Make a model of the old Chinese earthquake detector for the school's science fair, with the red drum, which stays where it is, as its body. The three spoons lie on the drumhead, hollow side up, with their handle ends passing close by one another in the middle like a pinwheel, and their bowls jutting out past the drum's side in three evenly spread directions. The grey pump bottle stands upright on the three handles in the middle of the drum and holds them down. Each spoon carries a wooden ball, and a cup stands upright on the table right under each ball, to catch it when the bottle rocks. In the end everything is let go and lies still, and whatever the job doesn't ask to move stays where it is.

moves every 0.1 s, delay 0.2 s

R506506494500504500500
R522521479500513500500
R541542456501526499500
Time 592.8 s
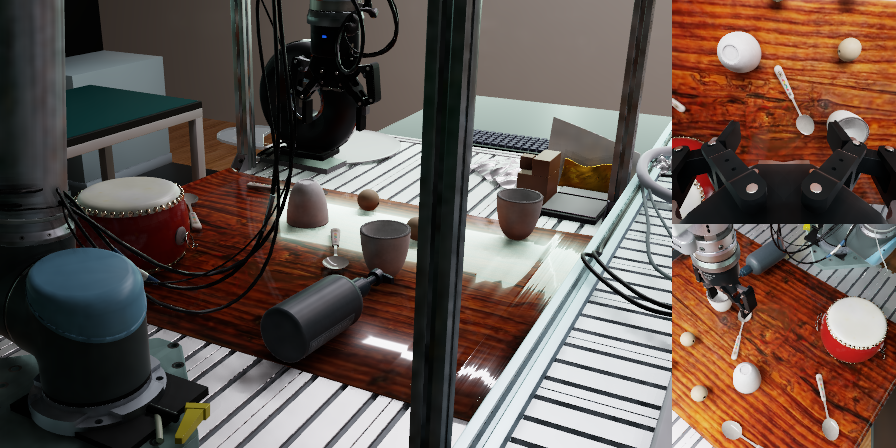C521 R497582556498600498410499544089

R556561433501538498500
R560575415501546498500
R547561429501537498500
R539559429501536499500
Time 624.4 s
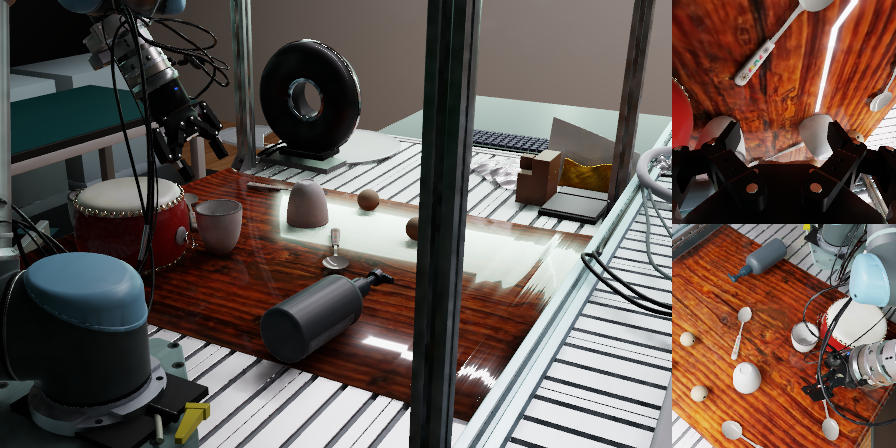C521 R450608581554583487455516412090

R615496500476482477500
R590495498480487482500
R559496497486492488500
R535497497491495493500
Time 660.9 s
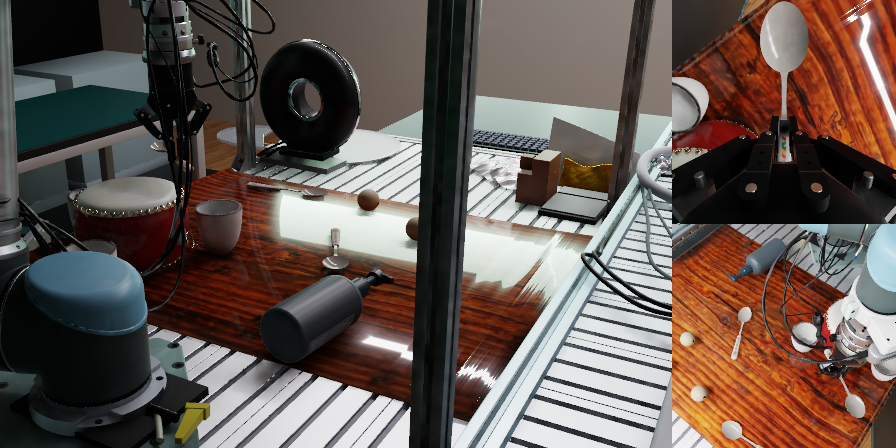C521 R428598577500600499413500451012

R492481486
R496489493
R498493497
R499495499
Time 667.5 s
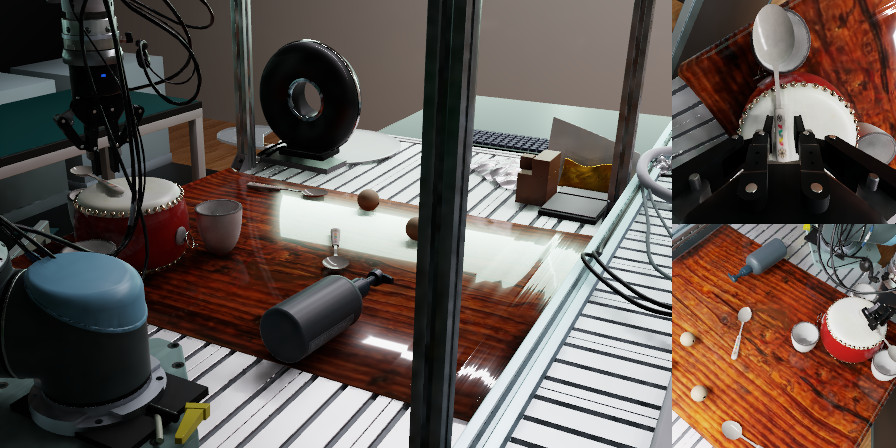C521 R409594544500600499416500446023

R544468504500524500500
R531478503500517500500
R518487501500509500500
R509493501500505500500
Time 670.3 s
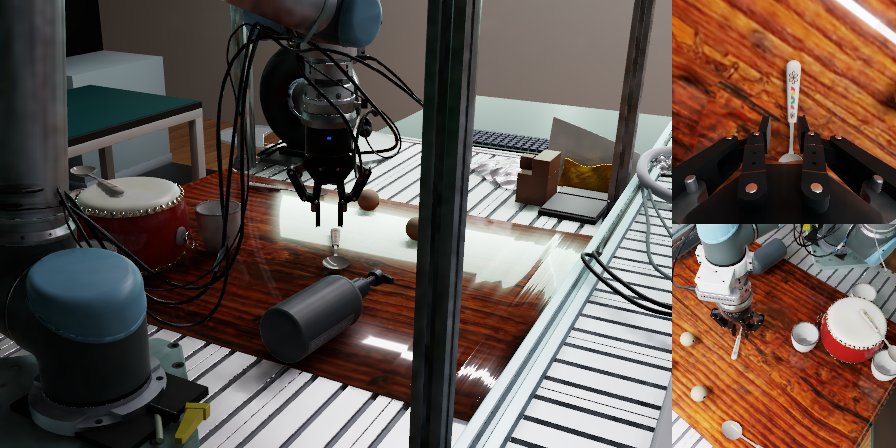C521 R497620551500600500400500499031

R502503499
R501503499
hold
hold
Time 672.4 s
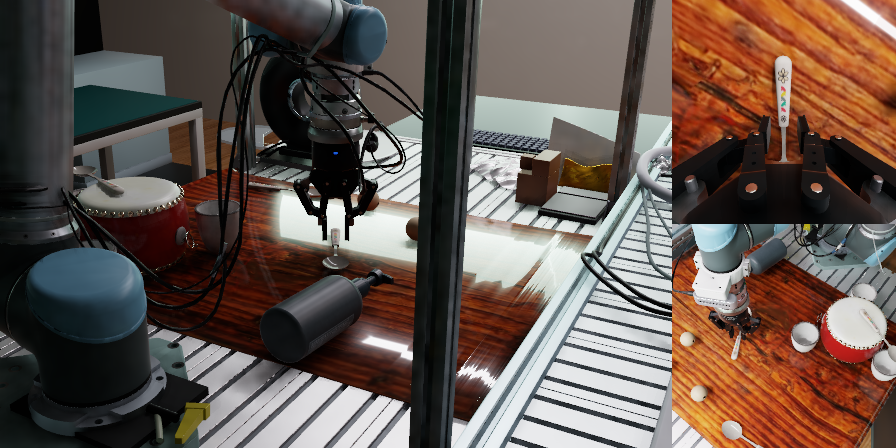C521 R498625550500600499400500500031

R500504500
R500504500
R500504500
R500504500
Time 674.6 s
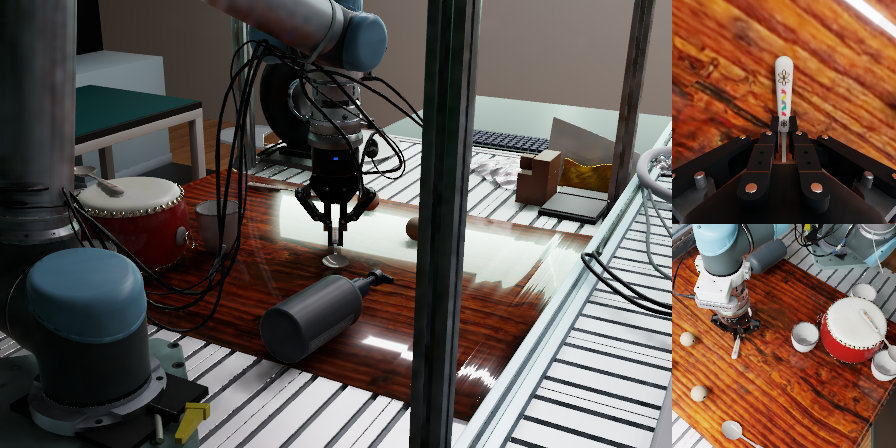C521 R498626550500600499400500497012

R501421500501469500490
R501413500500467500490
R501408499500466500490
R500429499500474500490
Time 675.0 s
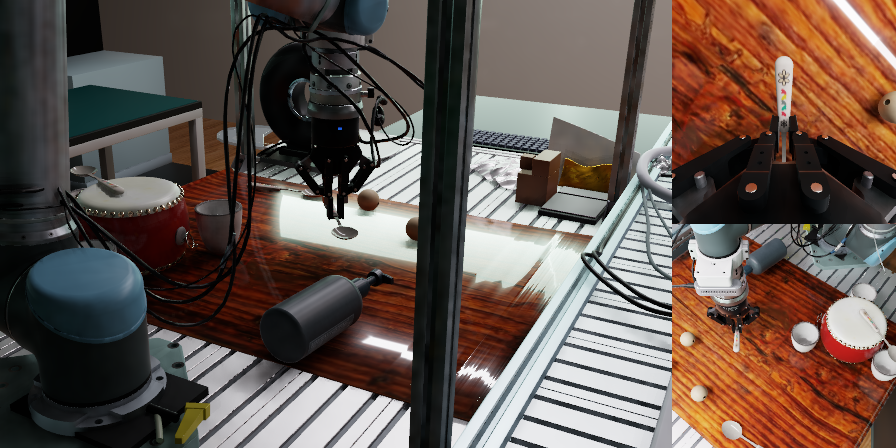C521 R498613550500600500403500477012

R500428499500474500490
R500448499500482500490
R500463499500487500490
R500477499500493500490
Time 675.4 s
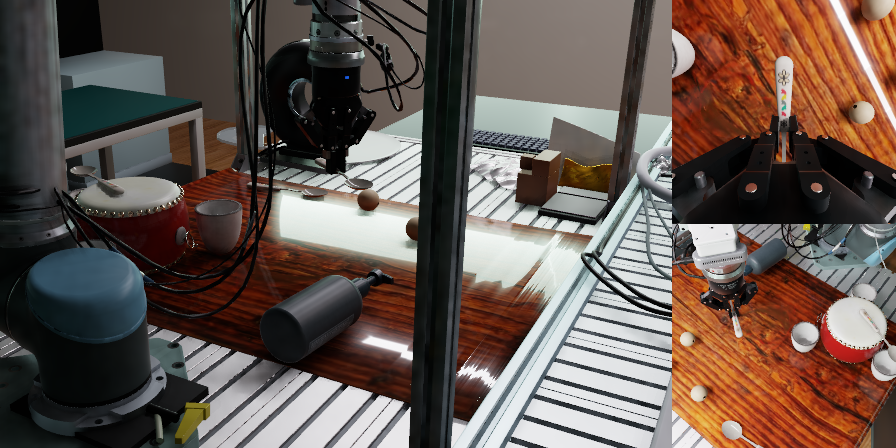C521 R498594550500600500411500454012

R500488500500496500490
R501493500
R501496500
R501497500
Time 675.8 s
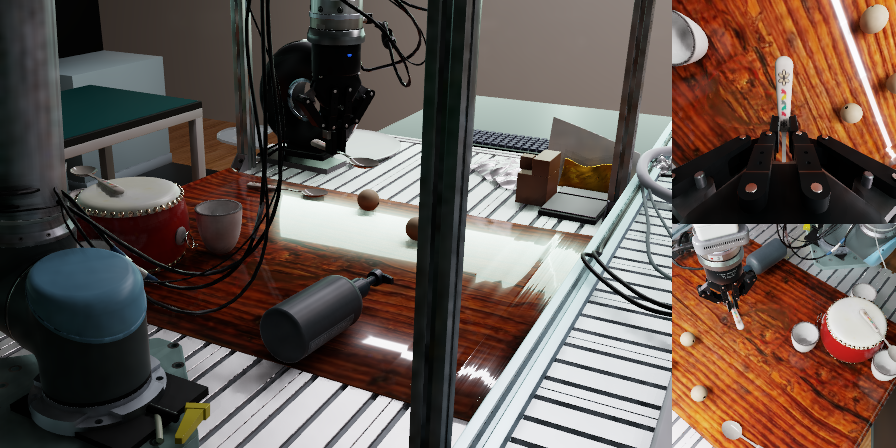C521 R498588550500600499415499447012

hold
hold
hold
hold
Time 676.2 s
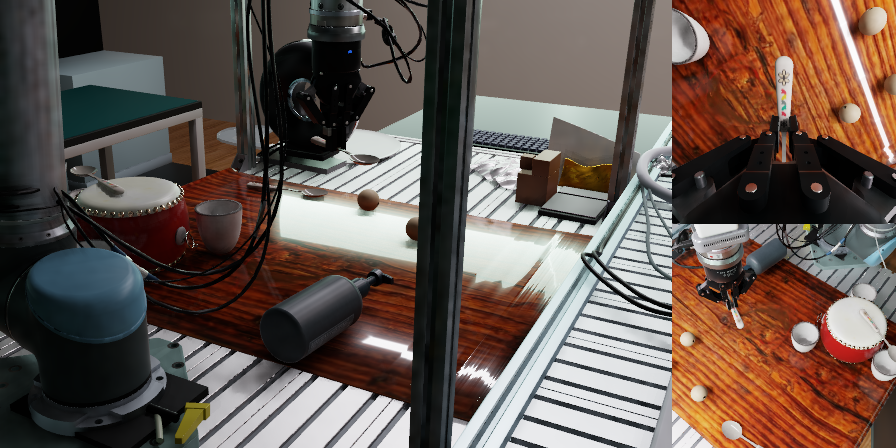C521 R498587550500600500416499446012

hold
R492502501500497500490
R469503504501487500490
R437505507501472500490
R402508507501456500490
R372511502500441500490
R393509500500450500490
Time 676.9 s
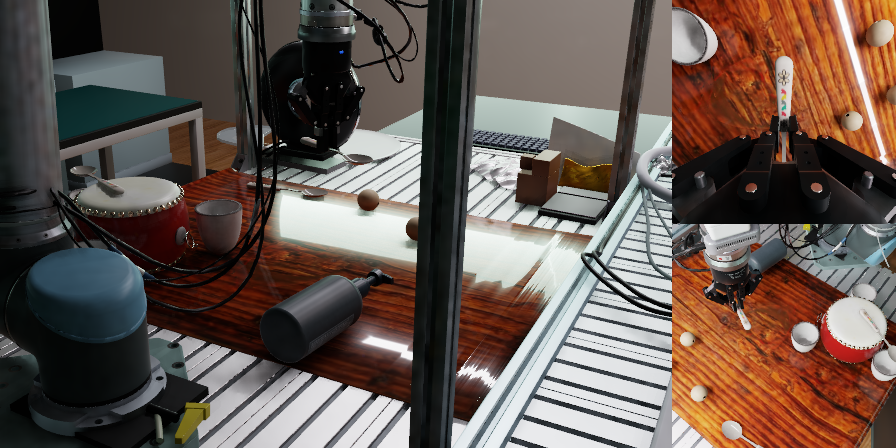C521 R492587551500600500421500438012

R383511491500444500490
R380513482500441500490
R377514473500438500490
R386515469500441500490
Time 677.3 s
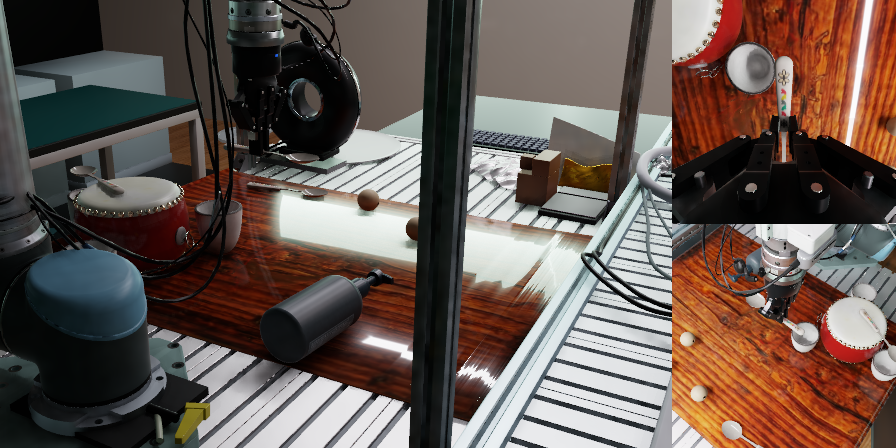C521 R464589552500600500456500410012

R410512471500453500490
R440509478500468500490
R464506486500481500490
R481503492500490500490
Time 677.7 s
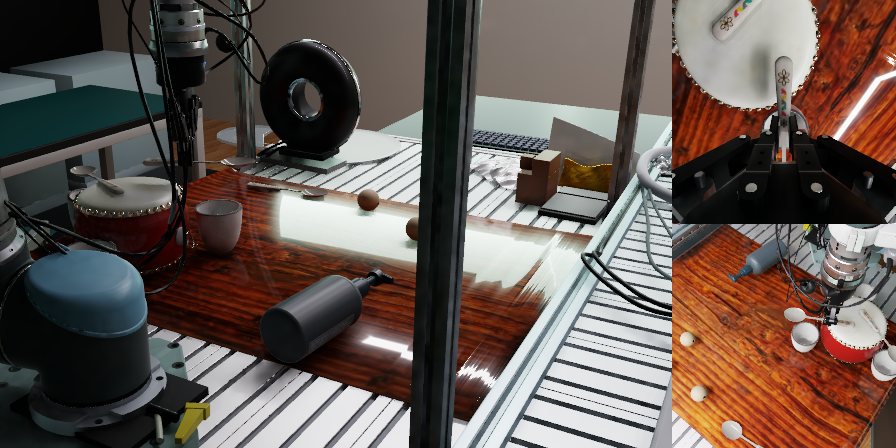C521 R437592547500600500501500400012

R491502496500495500490
R495501498
R497501499
hold
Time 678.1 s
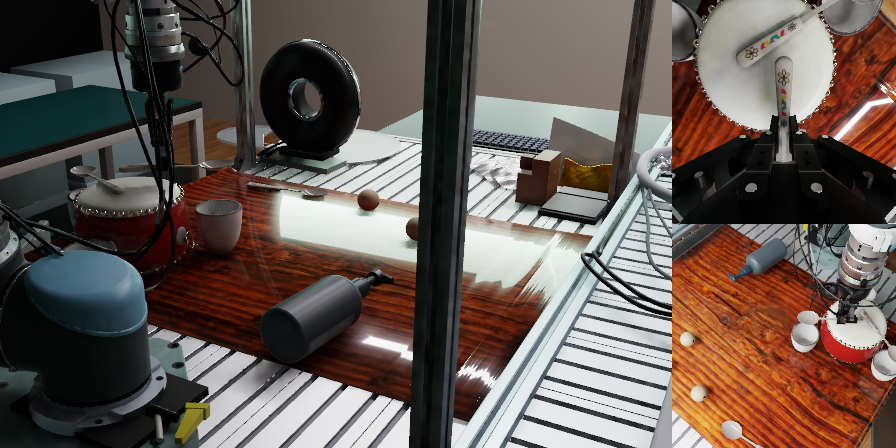C521 R430593544500600500513500401012

hold
hold
hold
hold
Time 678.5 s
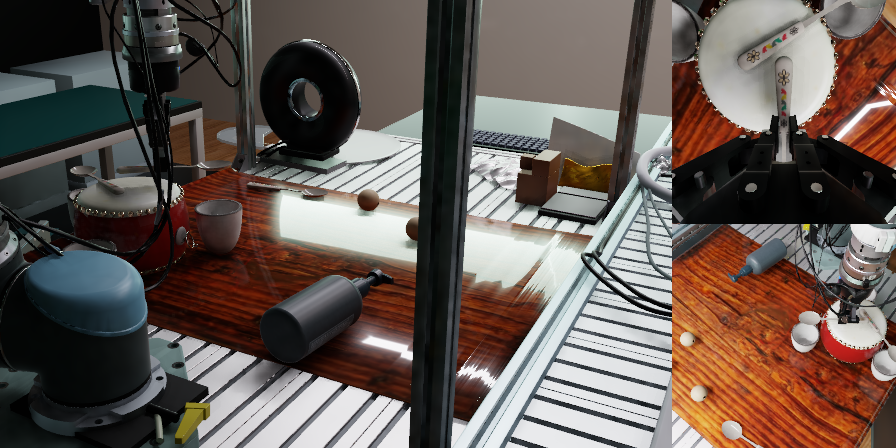C521 R430594544500600500514500401012

R501502501
R501504502
R501506502500499500490
R501507502
R500507502
R500506502
R500506501
R500505501
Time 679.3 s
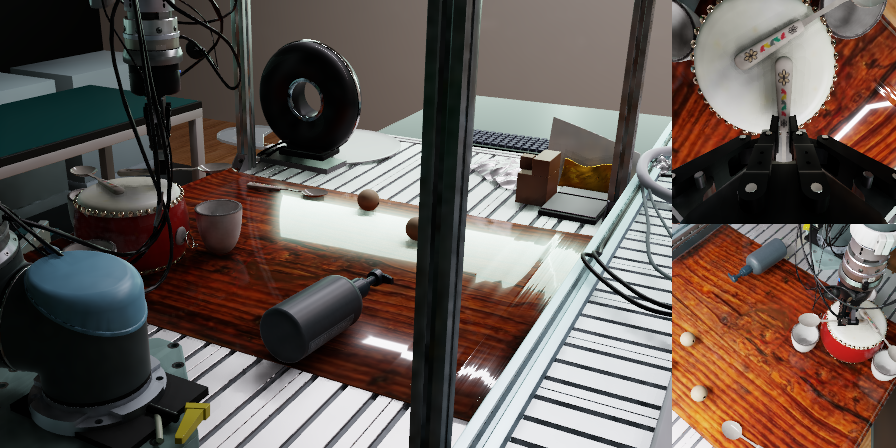C521 R430595545500600500515500401012

R500505500
R500505500
R500505500
R500505500
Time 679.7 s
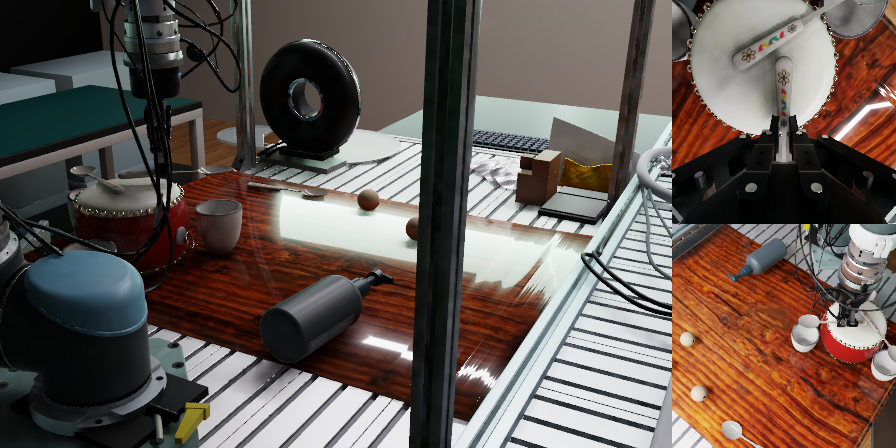C521 R430596545500600500515500401012

R500505500
R500505500
R500505500
R500505500
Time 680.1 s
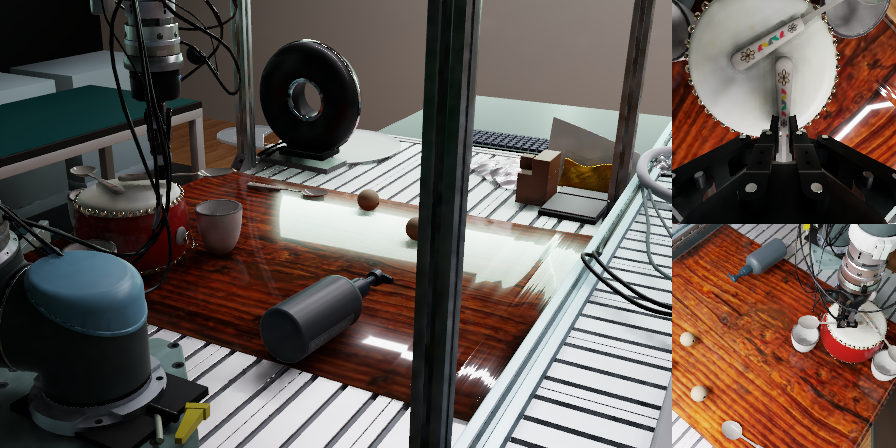C521 R430597545500600500515500401012

R500505500
R500505500
R500504500
R500503500
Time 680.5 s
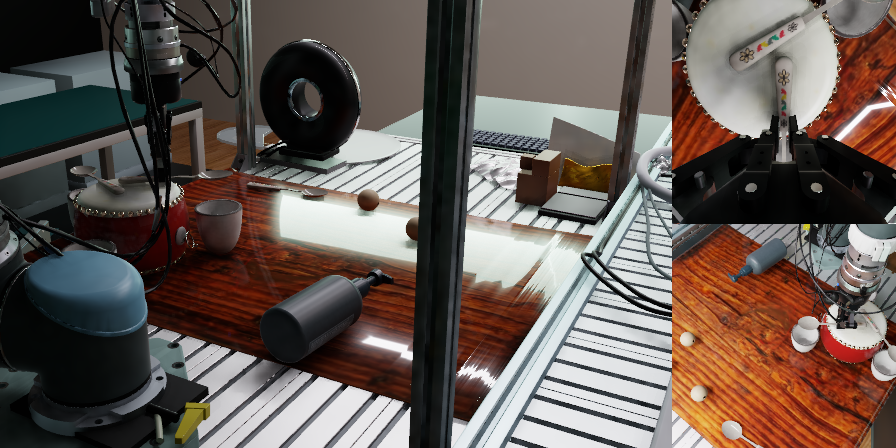C521 R430598545500600500515500401012

hold
hold
hold
hold
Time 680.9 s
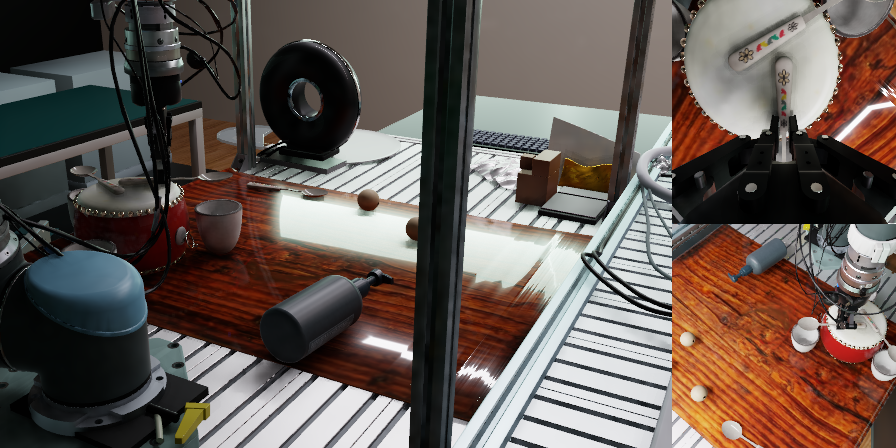C521 R430599545500600500515500401012

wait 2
R500499500500500500514
R500499500500500500511
R500499500500500500511
R500499500500500500511
R500499500500500500506
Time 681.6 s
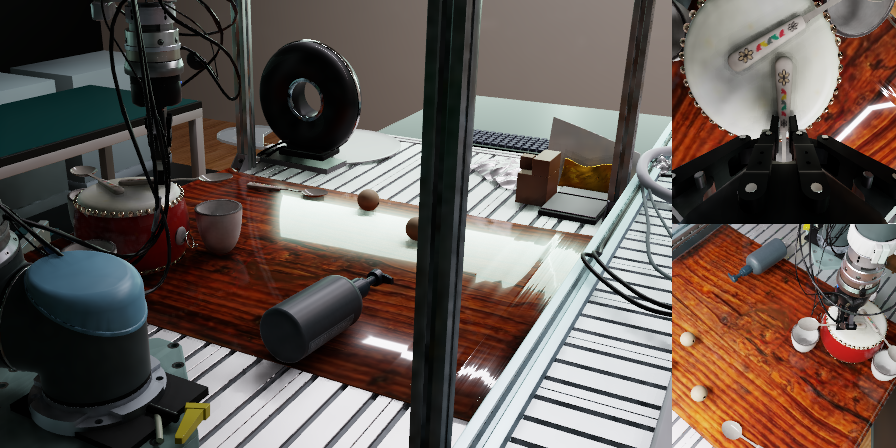C521 R430599545500600500515500401016

hold
R500494500
R500491500
R503482504500506500500
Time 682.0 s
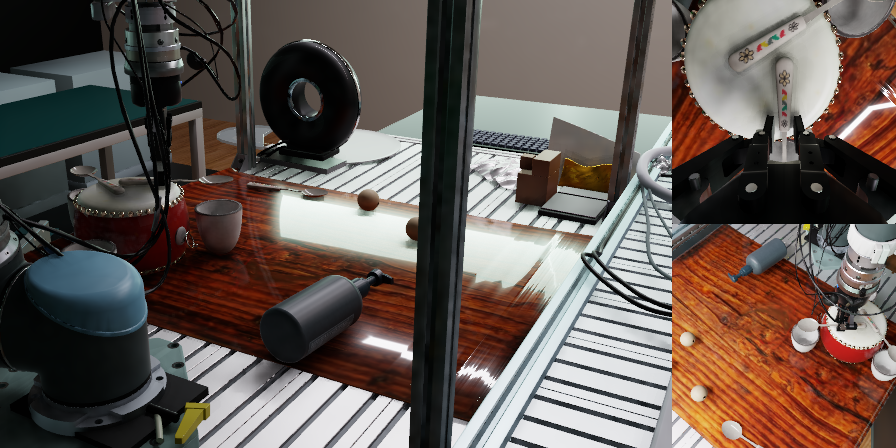C521 R430599545500600500515500401023

R505475509500512500500
R510471518500521500508
R515469526500527500508
R514476522500523500508
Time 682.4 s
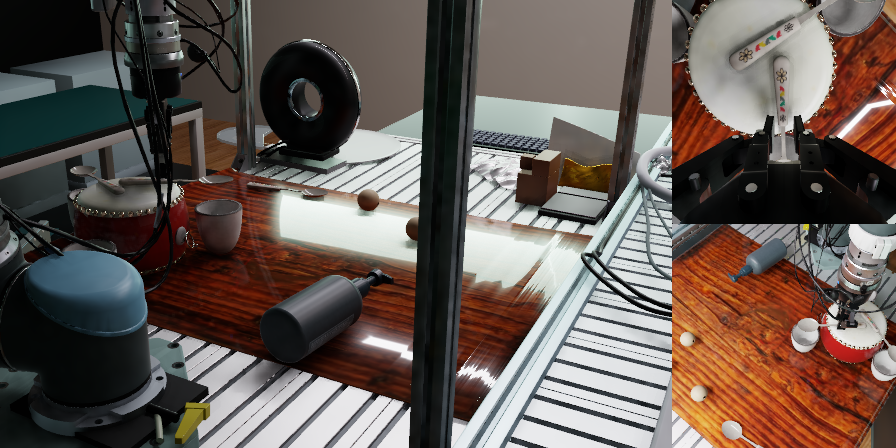C521 R430595546500600500511500401023

R510484516500516500508
R506491510500510500500
R503496505500505500500
R502498502
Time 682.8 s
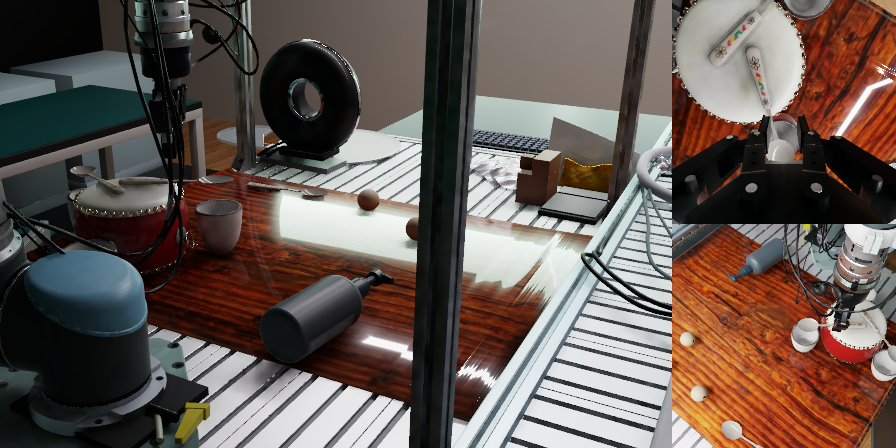C521 R433589551500600500493500400031

hold
hold
hold
hold
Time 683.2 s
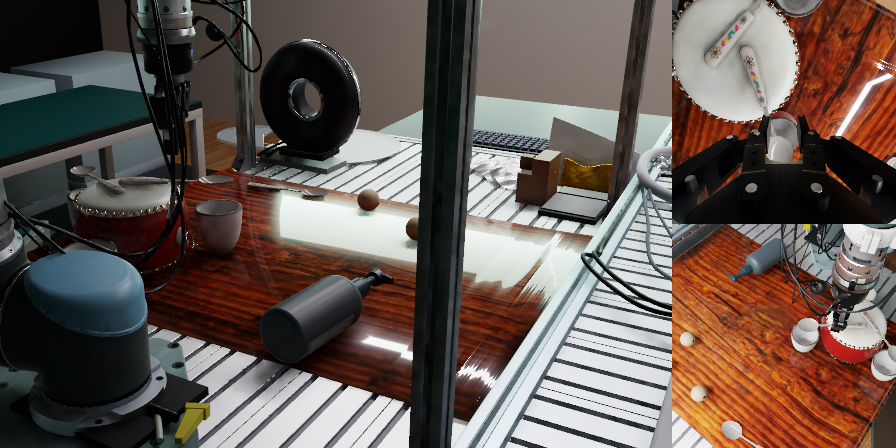C521 R434588552500600500490500401031

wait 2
R502501506
R509503523500502500500
R521506548500505500500
R535512577500508500500
R549522603500511500500
R562536623500513500500
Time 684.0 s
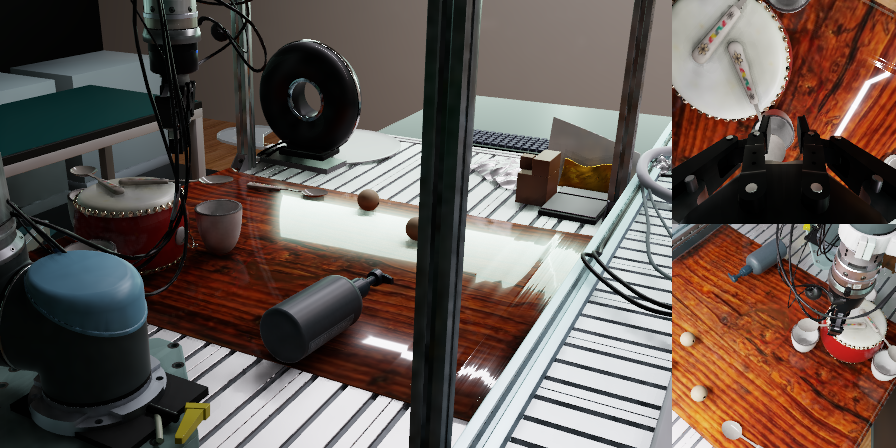C521 R437589558500600500487500401031

R551532599500511500500
R558544605500512500500
R563556605500512500500
R551547583501510500500
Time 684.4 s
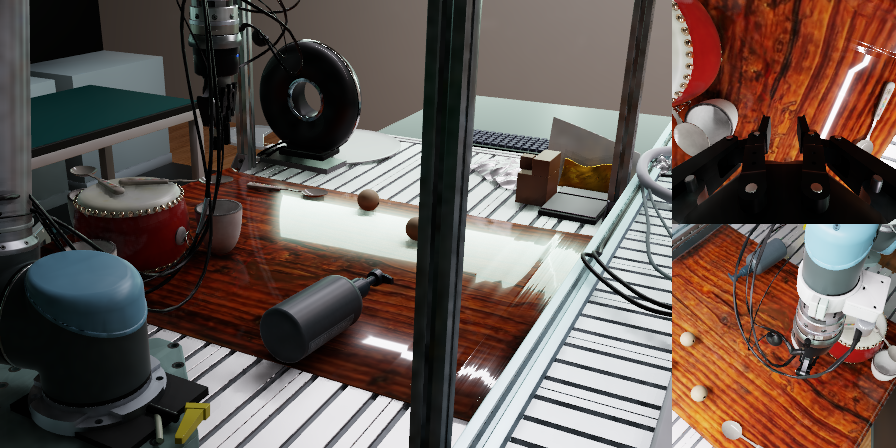C521 R451596584500600499478499403031

R556556584501510500500
R555561578500510500500
R553561571500510500500
R544553557500508500500
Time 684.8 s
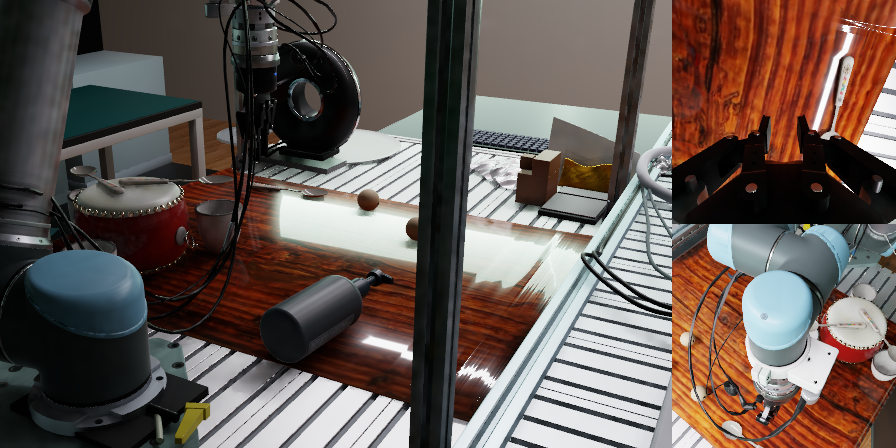C521 R463607603500600500470500405031

R530538538500505500500
R518523522500503500500
R509512512
R504506506
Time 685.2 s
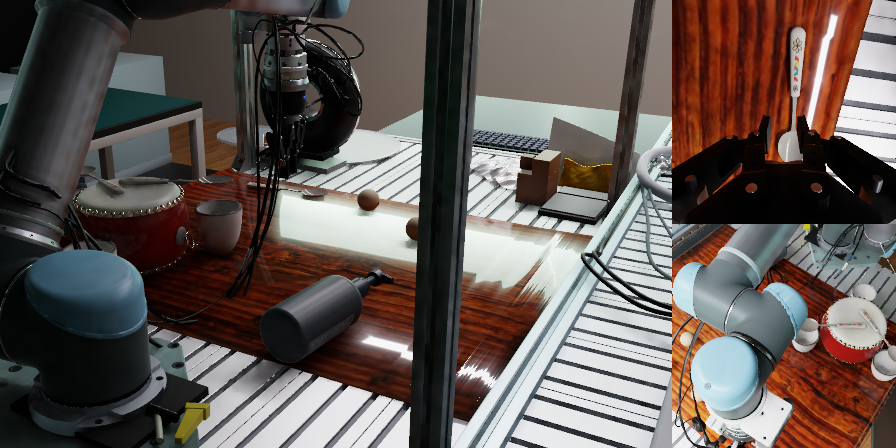C521 R475620618500600500464500407031

R502503503
R501502502
hold
hold
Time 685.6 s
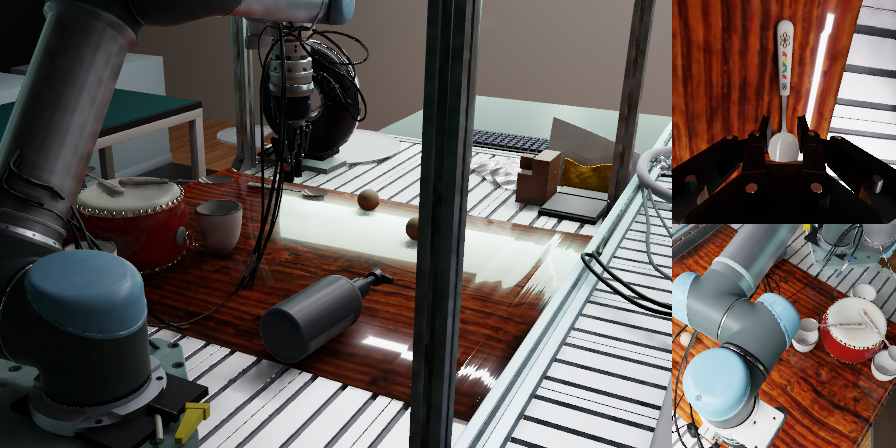C521 R476622619500600500463499407031

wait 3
R500502499
R500504499
R499507499
R499508499
R499509499
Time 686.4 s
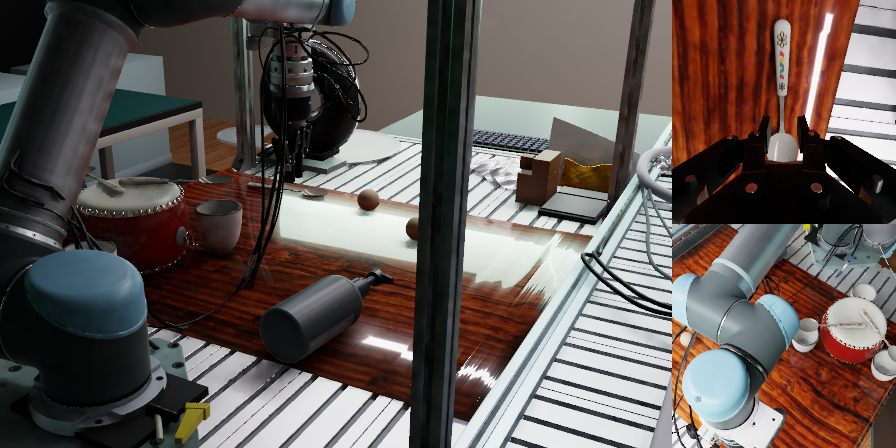C521 R476622619500600500463500407031

R499508499
R499508499
R499507499
R499507499
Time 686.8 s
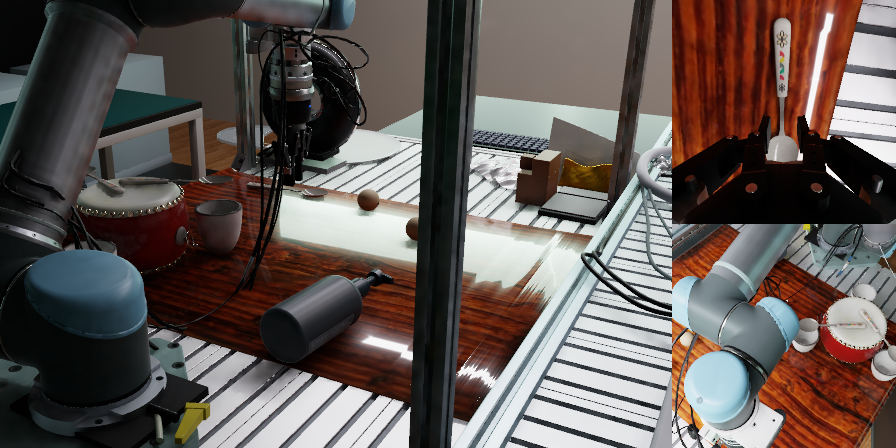C521 R476624619500600500463500407031

R499507499
R499506499
R499506499
R499506499
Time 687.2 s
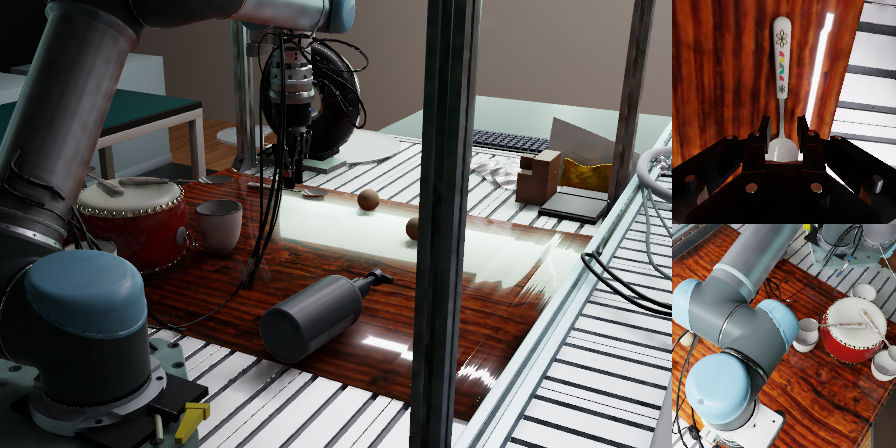C521 R476625619500600500463500407031

R499506499
R499506499
R499506499
R499505499
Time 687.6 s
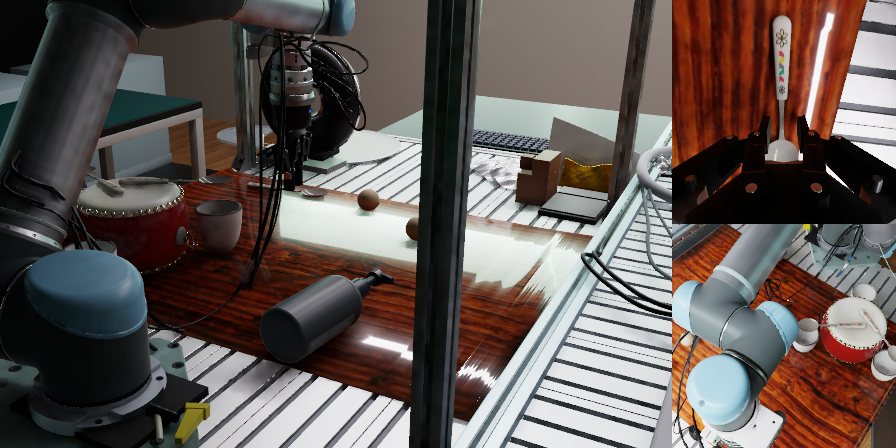C521 R476626619500600500463500407031

R499505499
R499505498
R499505498
R499504499
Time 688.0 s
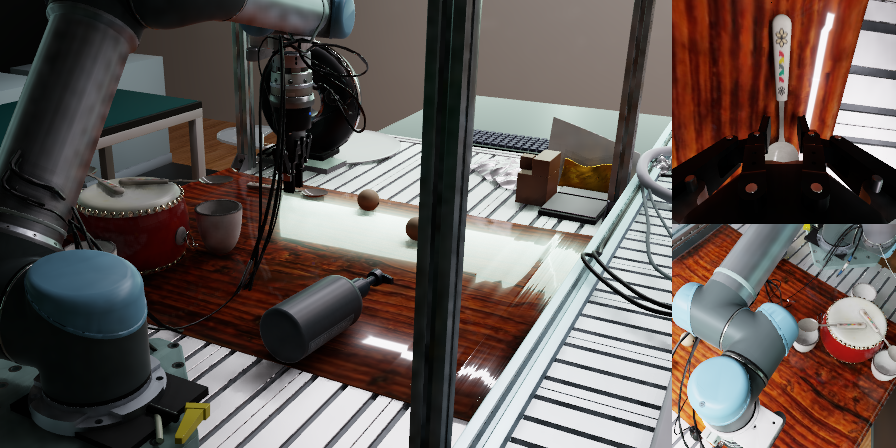C521 R476627619500600500463500407031

R500503499
R500502499500500500470
R499501499500500500470
R499501499500500500470
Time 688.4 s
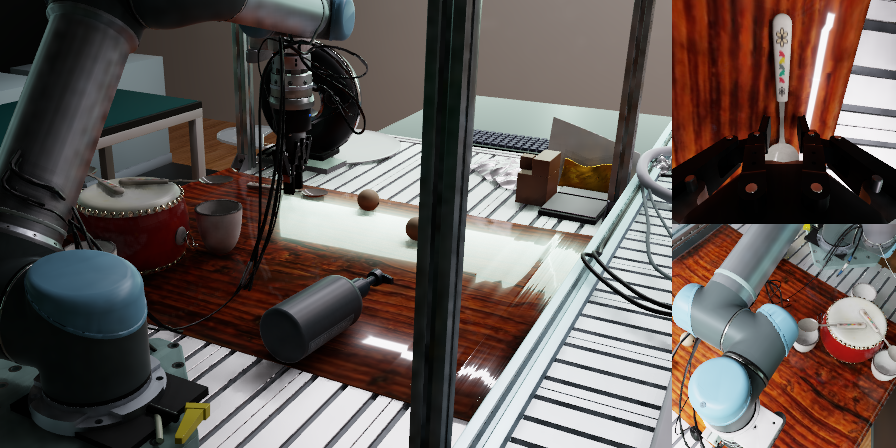C521 R476628619500600500463500407031

hold
R500499500500500500482
R500499500500500500495
R500499500500500500495
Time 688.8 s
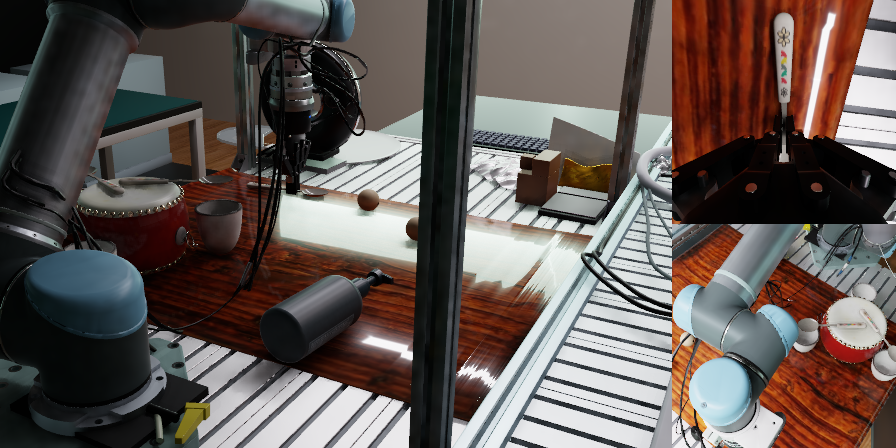C521 R476629619500600500463500407006

R500494500500500500495
R500490500
R500480500500507500495
R500470501500513499495
R500451501500521499495
R500435501500527499495
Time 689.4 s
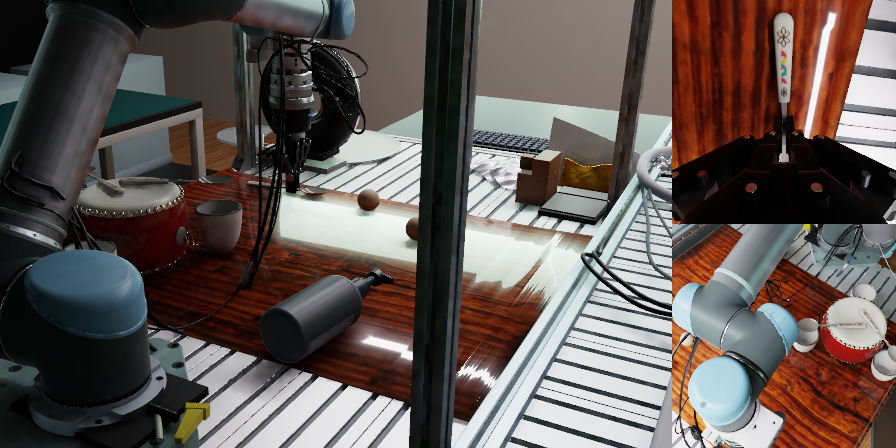C521 R476627619500600499461499408006

R500444501501522500495
R500457500501516500495
R500474500501509500495
R500486500500505500495
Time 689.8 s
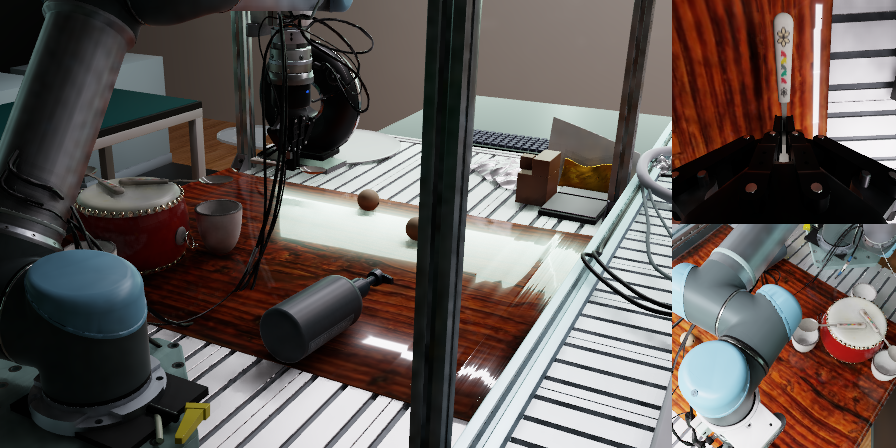C521 R476615619500600499445499416006

R501492500
R501495501
R501497501
hold
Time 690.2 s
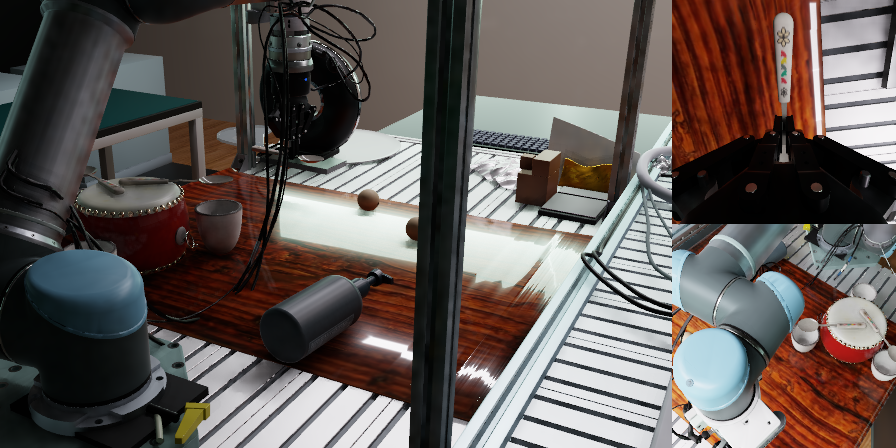C521 R476610619500600500440500420006

hold
R500503500
R500503500
R500502500
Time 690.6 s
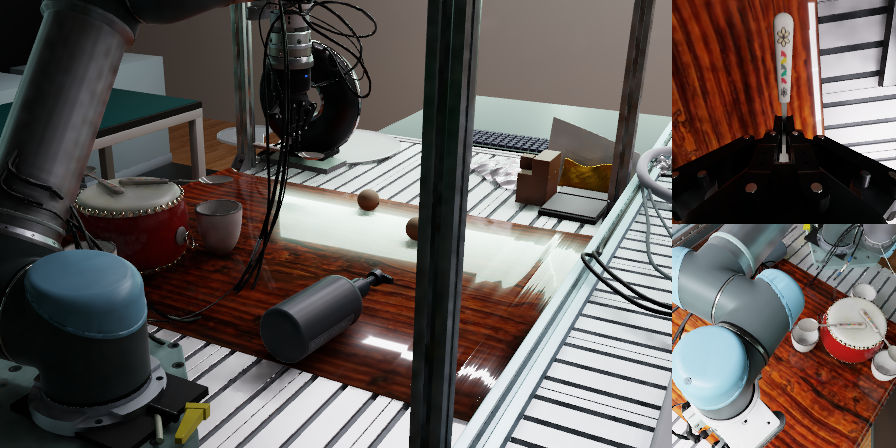C521 R476609619500600500440500420006

hold
hold
hold
hold
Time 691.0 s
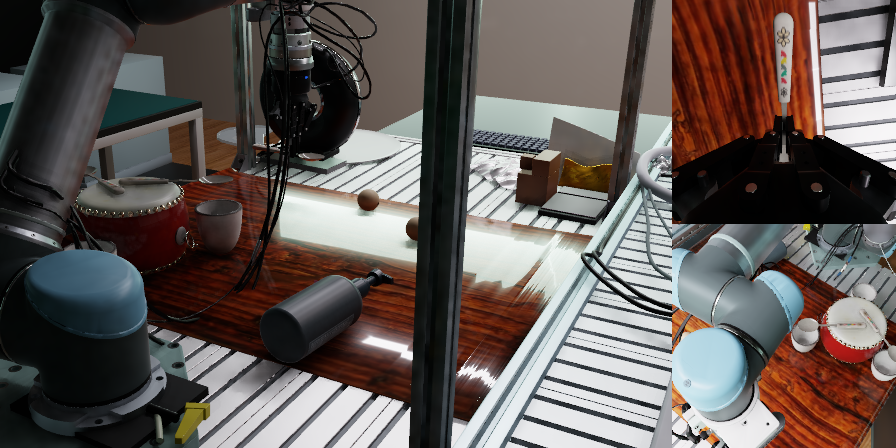C521 R476610619500600499440500420006

R498499498
R493494493500503500495
R486487486500506500495
R477477477501511500495
R468469467501515500495
R459463455501520500495
R451458444501524500495
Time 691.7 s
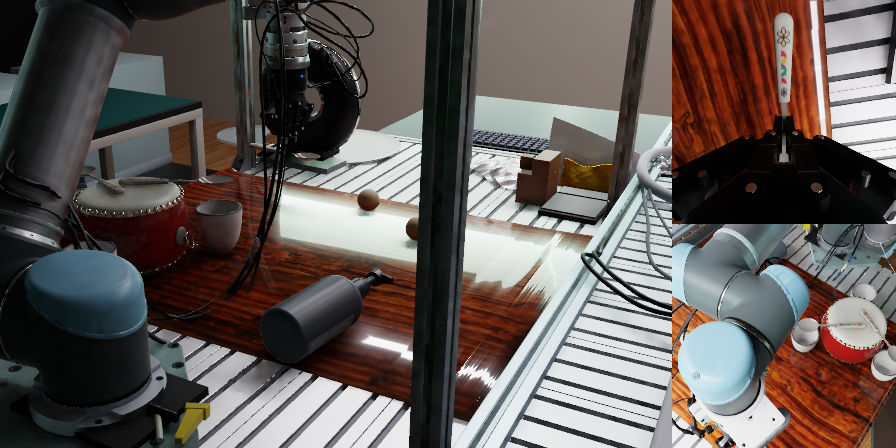C521 R473608616500600499436499423006

R445455433500528499495
R440455422500531499495
R437457413500533499495
R435461403500535500495
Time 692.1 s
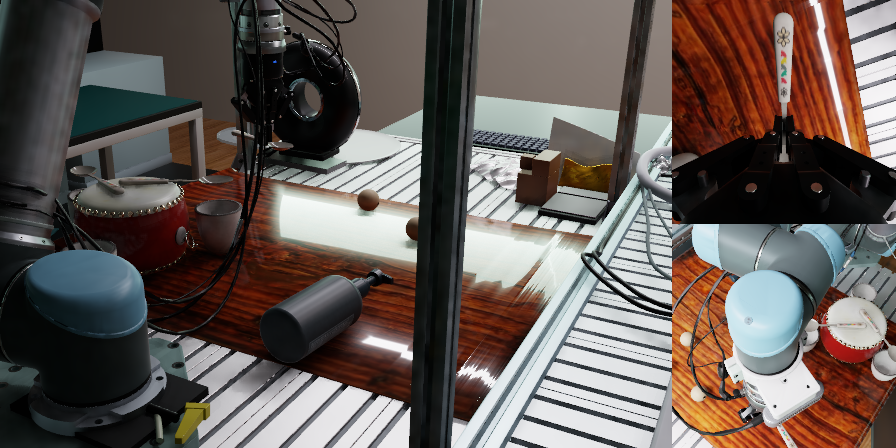C521 R462599604500600500423500436006

R435466396500536500495
R436473390500538500495
R451482414500529500495
R453488412500529500495
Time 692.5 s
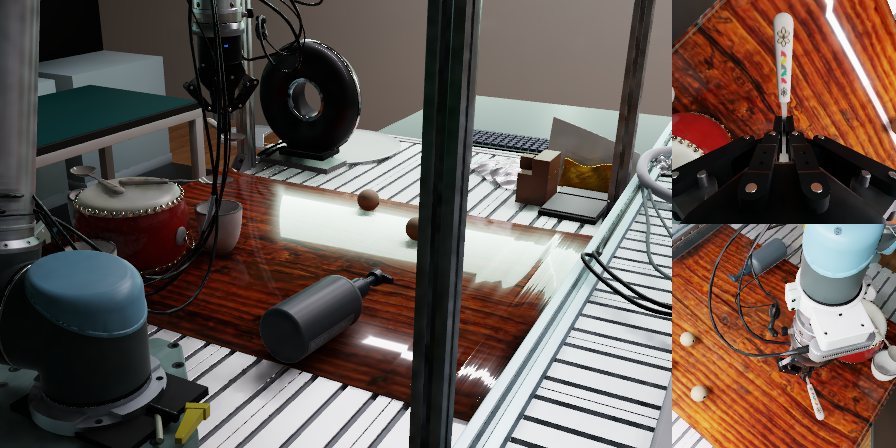C521 R445588579500600499407500464006

R456494410500529500495
R455499403500532500495
R455504398501533500495
R458510398501533500495
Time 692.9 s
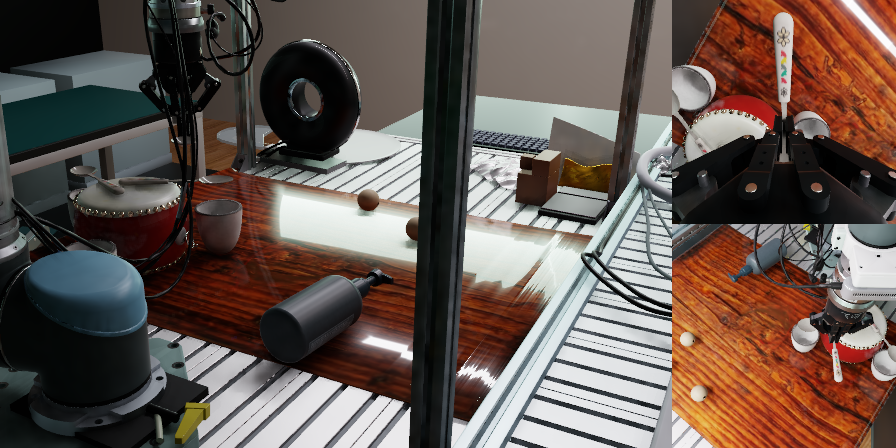C521 R433586558500600499401500489006

R463514403501532500495
R468518411500529500495
R473519421500526500495
R478519433500522500495
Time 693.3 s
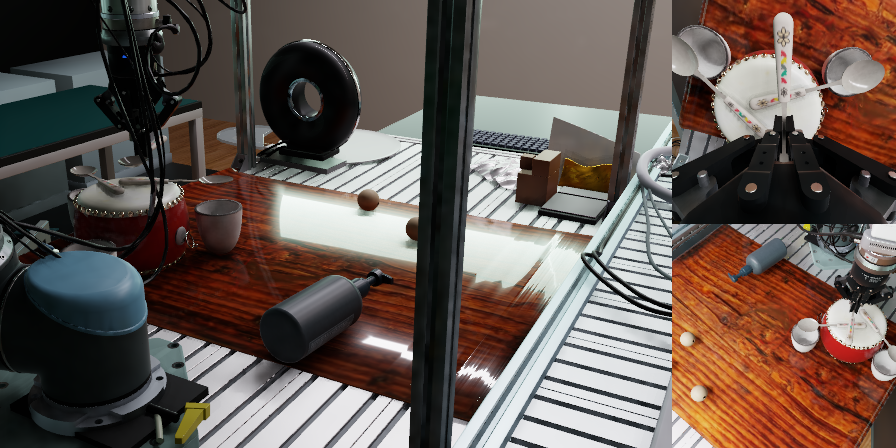C521 R423587537500600500401500513006

R483517446500518500495
R488513461500513500495
R493508475500508500495
R496505485500505500495
